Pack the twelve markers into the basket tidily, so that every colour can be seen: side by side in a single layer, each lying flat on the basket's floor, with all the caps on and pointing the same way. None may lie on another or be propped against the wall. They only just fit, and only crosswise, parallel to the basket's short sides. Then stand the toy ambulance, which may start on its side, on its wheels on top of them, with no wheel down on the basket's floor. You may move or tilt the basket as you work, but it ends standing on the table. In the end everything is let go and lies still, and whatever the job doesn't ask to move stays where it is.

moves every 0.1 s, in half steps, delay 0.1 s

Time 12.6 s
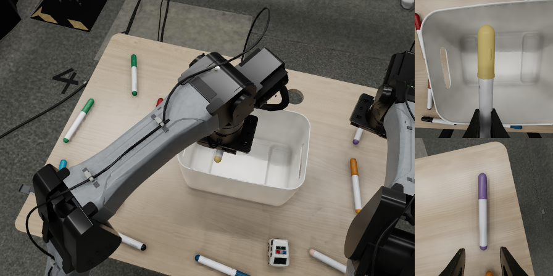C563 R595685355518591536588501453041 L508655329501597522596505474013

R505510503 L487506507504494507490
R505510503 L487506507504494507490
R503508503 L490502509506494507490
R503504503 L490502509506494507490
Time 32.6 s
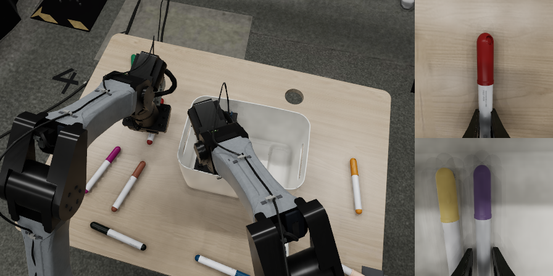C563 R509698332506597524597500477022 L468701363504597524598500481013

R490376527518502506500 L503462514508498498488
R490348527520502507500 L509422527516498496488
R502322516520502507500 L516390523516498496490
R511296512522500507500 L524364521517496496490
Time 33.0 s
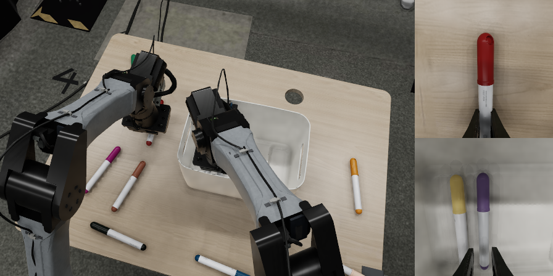C563 R509687332507598520597498477022 L467699360503598519598501481013

R555296505525498508500 L545326514523494494490
R596312497524498506500 L560298502527492491490
R635342481519498503500 L568286493531488490490
R646362474519494501500 L567288487531486490490
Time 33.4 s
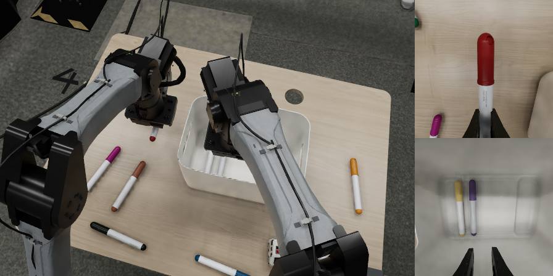C563 R521664330506597522597499477022 L475680356504599516598500479013

R643398460513490501500 L570316476527486493490
R644426448506486500500 L577340470524486496490
R645460445504486499500 L592366456523488494490
R643484446504484499500 L605392451523490494490
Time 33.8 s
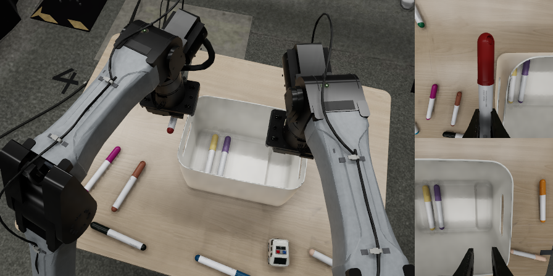C563 R547656324506598521597499478022 L489656347505598520598500479013

R634512452508482498500 L610436444516494496490
R628528460512482499500 L610458444514496497490
R616550461510482498500 L597472451516496496490
R608566463508482498500 L586476458517496496490
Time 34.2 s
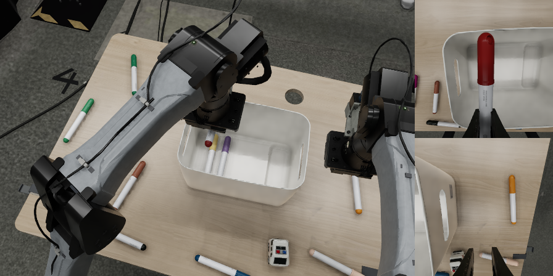C563 R571666318504598520598500481022 L509652334506598520596500473013

R591562467508484498500 L562494468514492499490
R578554472508486498500 L543512475511490501490
R554548485508488500500 L526510489511488501490
R535552491506490500500 L516508498511488501490
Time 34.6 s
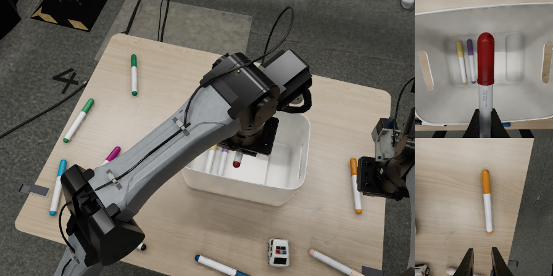C563 R586679313503597522599500486022 L519656326505598520596501471013

R516544496504492501500 L505496511512488499490
R505530497 L495490520512488499490
R498508500 L493486522512488499490
R495496503504498499500 L495482520512490499490
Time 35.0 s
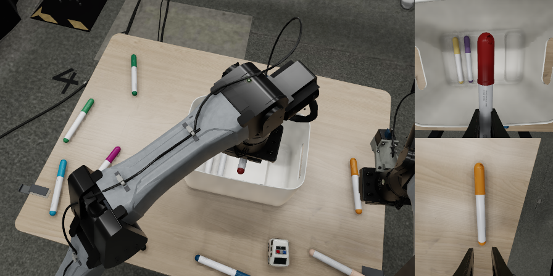C563 R587686313502598522600500490022 L519657325504598521596502473013

R497492505 L496484517512492497490
R501492504 L498482517512492497490
R501490504 L498480517512492497490
R501488504506502499500 L498478515512492497490
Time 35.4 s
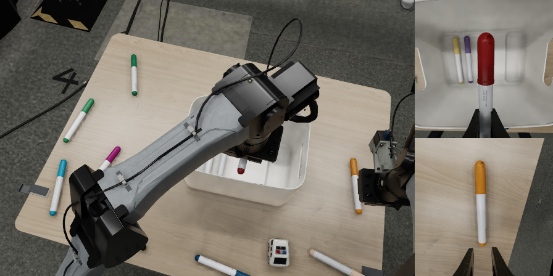C563 R587687313501598521600501491022 L520658325503598521596502473013

R501486504506502499500 L498478515512492497490
R501486504506502499500 L498478515512492497490
R501488504506502499500 L498478515512492497490
R501488504506502499500 L498478515512492497490
R500486502506502499500 L498478515512494497490
R500488502506502499500 L499480513509496496490
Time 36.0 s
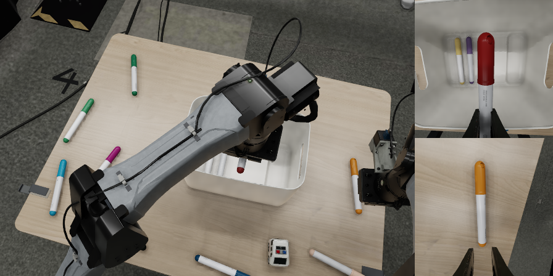C563 R587687313501598521600501491022 L519658326502597523597504476013

R500488502506502499500 L502482508507498496490
R500488502 L503482505505500495490
R498488500 L503482505505500495490
R498488500 L503482505505500495490
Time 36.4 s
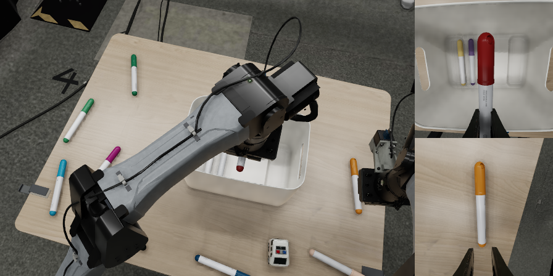C563 R587687313501598521600501491022 L519658327501597523597504476013

R498488500 L503482503505500495490
R500486502 L503482503505500495490
R500486502 L503482503505500495490
R500486502 L503482503505500495490
R500486502 L503482503505500495490
R499486502 L501482504505500497490
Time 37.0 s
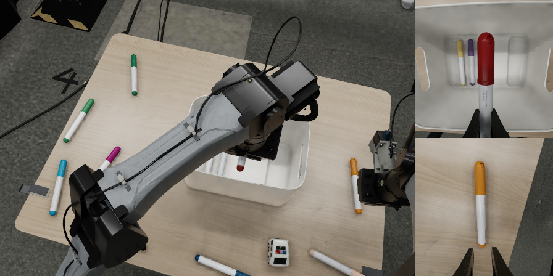C563 R587687313502598522600500491022 L519658327502597524597504476013

R499486502 L500484502
R500486502 L500484502
R499486502 L500486502
R499486502 L500488500
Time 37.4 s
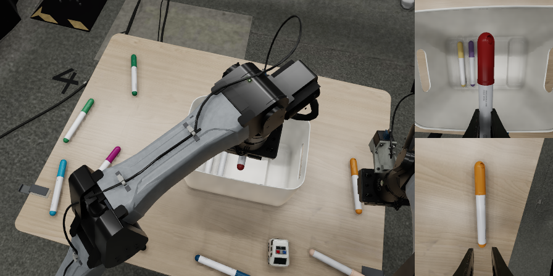C563 R587687313502598522600500491022 L519657328502597525597504477013

R499486502 L500490500
R500486502 L498492499
R500486502 L498492500
R499512511504500501518 L495518503
R499536519506500499518 L492544508
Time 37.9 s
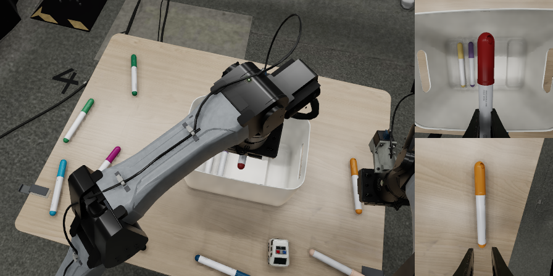C563 R587687314502597523600500491031 L521657329504596527597502477013

R497554519502502501509 L477580508495500505490
R490568511 L467598510494498508490
R491562506495502505500 L464606513496498507490
R495548503 L465606509496500507490
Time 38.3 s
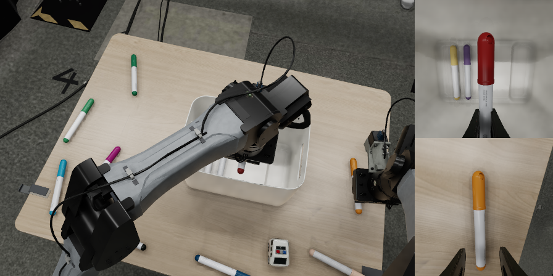C563 R587696317503597525600500491040 L519675331502597526598503479013

R495534503 L471594501497504505490
R496528501 L475584498497504505490
R494520500 L478570493497504505490
R494514500 L482560494497504505490
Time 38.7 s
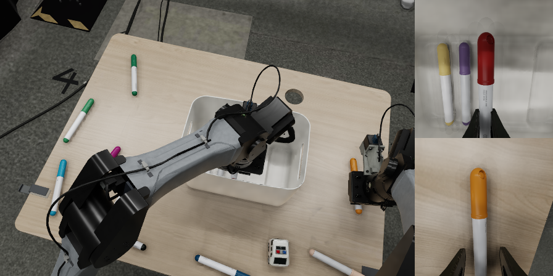C563 R587700317502597525600500492040 L517690332502597526598504479013

R496508499 L482550494497504505490
R496508499 L482544494495504505490
R496508499 L482536492496504507490
R496508499 L482528494495502505490
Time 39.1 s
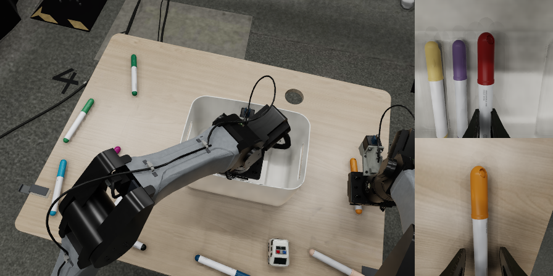C563 R587700317502597525600500492040 L517694332503596527598503479013

R496508499 L482524494496502507490
R496508499 L482522494496502507490
R496506499 L484522494495502505490
R496506501 L484522494495502505490
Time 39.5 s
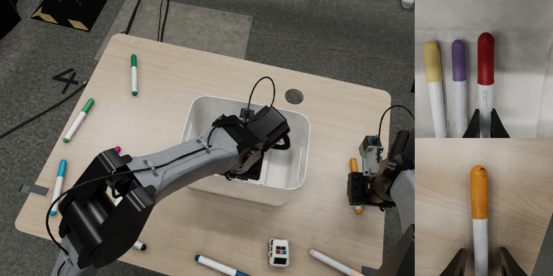C563 R587700317502597525600500491040 L517694332503596527598503479013

R496506501 L482522494494502508490
R496506501 L482520492494502508490
R498506500 L484520494495502505490
R498504500 L484520494495502505490
L484520494495502505490
L484520494496502507490
L484520494496502507490
L484520494495502505490
L484520494495502505490
L484520494495502505490
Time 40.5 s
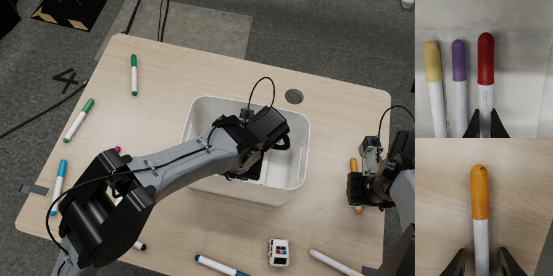C563 R587700317502597524600501490040 L517695332503596527598503479013

L484520494495502505490
L484520494493502506490
L486516495495502505490
L493512496497502503490
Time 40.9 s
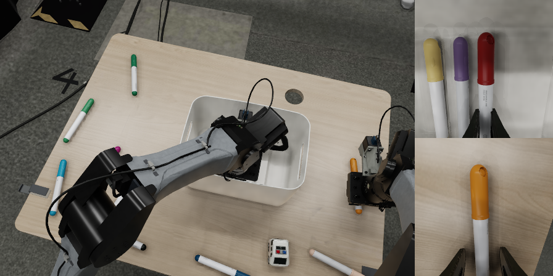C563 R587700317502597524600501490040 L516696332502596526598504479013

L494512493497504503490
L494512493497502503490
L495510495
L497508497
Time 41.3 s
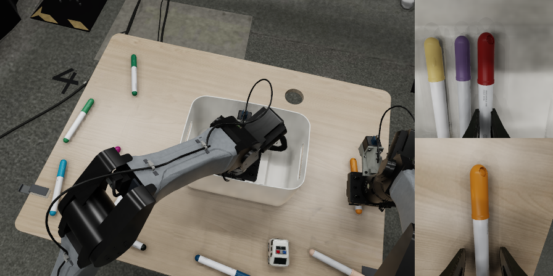C563 R587700317502597524600501490040 L516696332501597526598504479013

L497508495
L485508498
L473510500
L462506503
L463496507
L458492506498504500490
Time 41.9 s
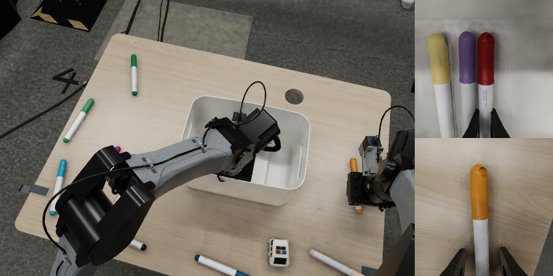C563 R587700317502597524600501490040 L511699333500597525598505479013

L458492504
L462492503
L467492502
L479492499
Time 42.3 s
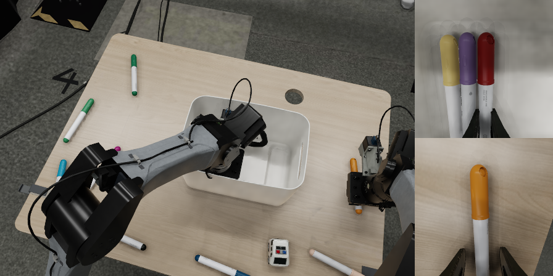C563 R587700317502597524600501490040 L506699334500597525598505479013

L489492497
L495492495
L495492495
L497492497
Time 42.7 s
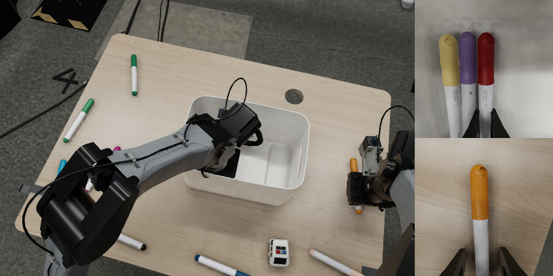C563 R587700317502597524600501490040 L504699334500597524597506478013

L500492498
L502492500
L502492500
L502492500
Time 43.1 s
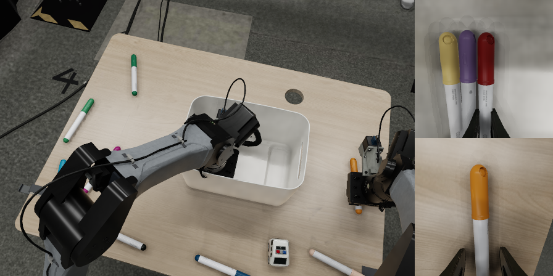C563 R587700317502597524600501490040 L504698334500597524597506477013

L504492499
L504492499
L504492499
L504492499
L504492499
L504492499
L502494500
L502496500
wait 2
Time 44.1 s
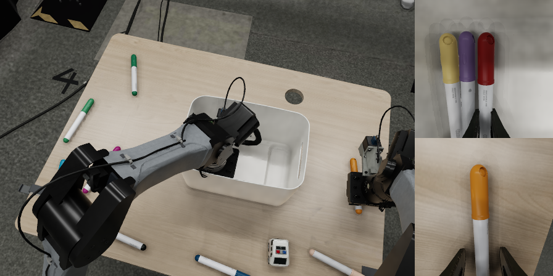C563 R587700317502597524600501490040 L504698334501597524597505477013

hold
R498502500500500500460 L500500500500498502514
R498502500500500500460 L498500500500498502509
R500502498500500498486 L511460510507498494506
R499502496498500499488 L522422521512498489500
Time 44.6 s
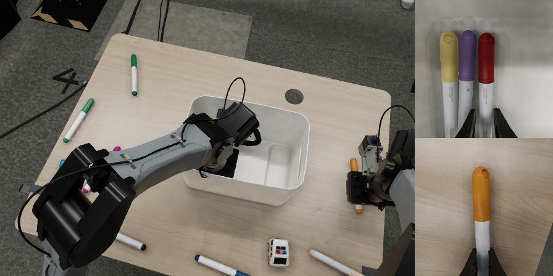C563 R587700318502597525600501490013 L503697333500597523597506477022

R507464511505500497488 L524388521514498488500
R512424524513500493488 L524368521514498488500
R494390526513502493490 L514350513510500491500
R478362528515504492490 L509340512509500494500
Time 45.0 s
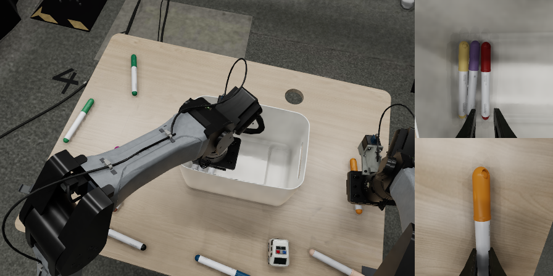C563 R586698318500597523600502491013 L504679334502597525597504477022

R449332525515510492490 L497342528508498492500
R433312527516514492490 L482350546508496492500
R426304525518520491490 L449390579510490489500
R426310518518524491490 L432432606510488489500
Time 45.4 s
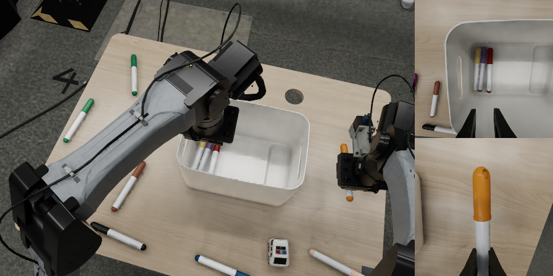C563 R571677321498598522599504490013 L499650339506595530598500481022

R419334516514524490490 L411516613498484500500
R409356516510524491490 L406570612491484504500
R391382519513520493490 L411598613489486505500
R382406521513518493490 L412606611490486502500
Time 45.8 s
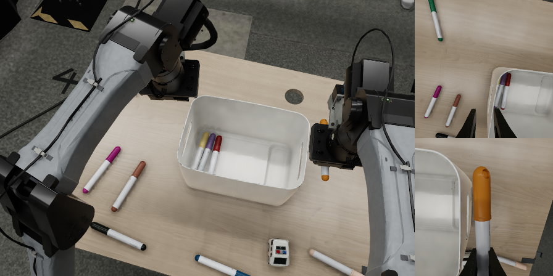C563 R552656324500597524599504485014 L481651358504594533600498495022

R375444519507514494490 L415594616498488499500
R373462521507512494490 L417580622503488497500
R389474519507512496490 L418582617501492498500
R403478518509512496490 L417584615502492500500
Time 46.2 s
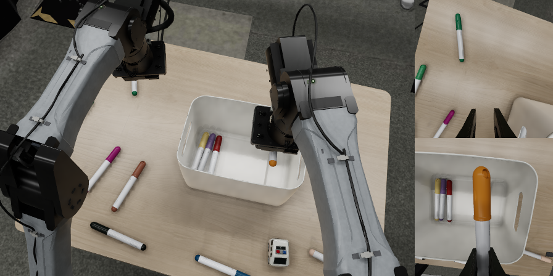C563 R526652327499597523599504487013 L465661377502593536600496507022

R432486515511516495490 L429584604502496500500
R448492513511518495490 L439584594500496500500
R475506506506518492490 L459598566496500499500
R491516504504516491490 L473612542490502500500
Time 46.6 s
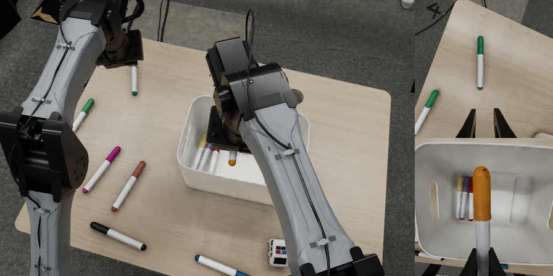C563 R512655327500597523598504483013 L452671392500592539599495512022

R514508505504514491490 L491602521490504500500
R528500503502512491490 L500594510488504501500
R530492505504508491490 L511576501488506501500
R528490503504506493490 L516562500490506500500
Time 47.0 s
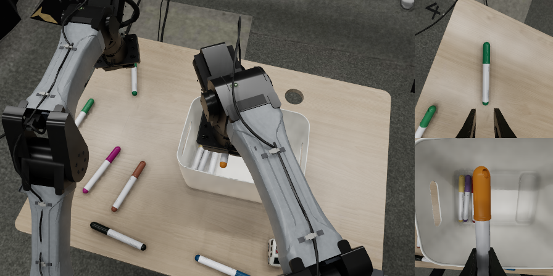C563 R510657328501598522598504479013 L451678395500593538599495512022

R526488504506506492490 L515556500490506500500
R525488502506506492490 L512554499490504500500
R525486502506504492490 L510552500492504502500
R525484502506504492490 L508552500492504502500
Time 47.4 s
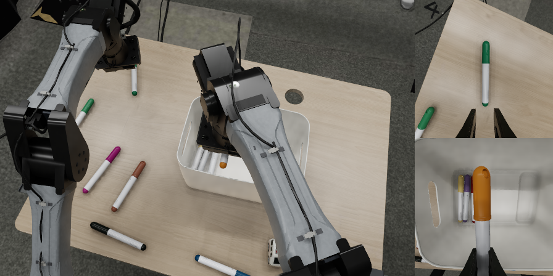C563 R510658328501598521598503479014 L451679395501593538599495511022

R526482504506504492490 L508550500490504502500
R526482504506504492490 L509544502492504502500
R526482504506504492490 L509542502494504501500
R526482504506504492490 L507540504494502501500
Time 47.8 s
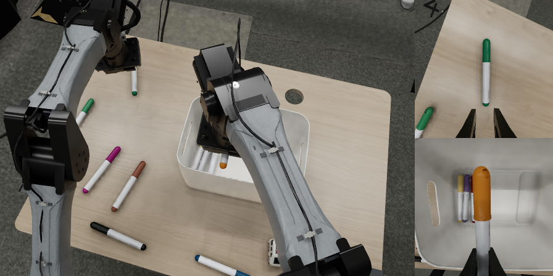C563 R510658328501598521598503479014 L451680394500593537599495511022

R526482504506504492490 L507542502492502502500
R521482503507504494490 L507542502492502502500
R519482501505504495490 L507540502494502500500
R513482501 L507540504494502500500
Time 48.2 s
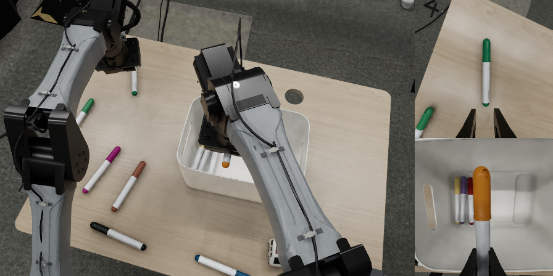C563 R512658328504597522598501478014 L451680394500593537599495511022

R508482500 L509540504494504501500
R506482500 L509540504494504501500
R505482503 L509540504494504501500
R504482501 L509540504494502501500
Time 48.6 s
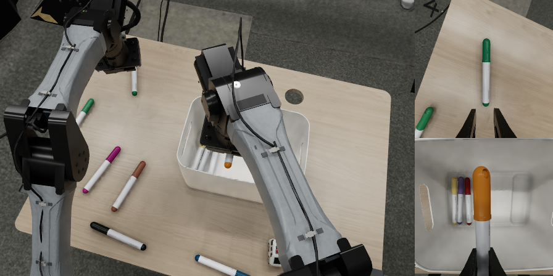C563 R513658328506597522597499478014 L451680394501593537599495511022

R504482501 L507540504494502501500
R504482501 L507540504494502501500
R504482501 L507540504494502501500
R504482501 L507540504494502501500
R502484501 L507540504494502500500
R502484501 L507536504
R502486500 L505522505
R502486500 L505508505
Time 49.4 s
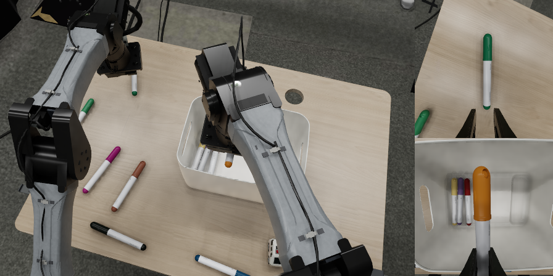C563 R513657328506597522597499477014 L451685394500594534599496511022

R502488500 L506504507
R502488500 L506504507
R497516505 L507528519500502500518
R492546510 L508552531500502500518
